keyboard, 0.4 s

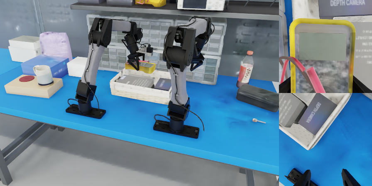R 232 433 1038, -19 93 31, 95 9 29, 55. L 3 514 1277, 36 92 -15, -37 -1 -93, 82. Camera 635, 0 48 88, 100 0 0

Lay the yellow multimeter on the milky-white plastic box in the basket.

R> x1 L> f1 x6
